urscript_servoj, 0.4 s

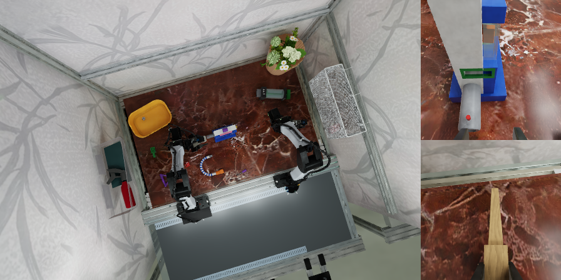R joints 4 110 64 -53 47 105, 301 -407 56, -6 -74 -67, -99 10 -2, 19. L joints -4 121 72 -40 63 85, 353 132 63, -5 -88 -47, -100 3 6, 36. Camera 285 116 1378, 5 -1 -100, -27 -96 0
servoj([0.0748, 1.9230, 1.1185, -0.9323, 0.8272, 1.8321]) # right
rq_move(203) # right
servoj([-0.0693, 2.1095, 1.2567, -0.7042, 1.0939, 1.4838]) # left
rq_move(156) # left

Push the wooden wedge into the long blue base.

servoj([0.2910, 1.6671, 0.8600, -0.9222, 0.8091, 1.7609]) # right
rq_move(235) # right
servoj([-0.0706, 2.0811, 1.2535, -0.5950, 1.0414, 1.3935]) # left
rq_move(157) # left
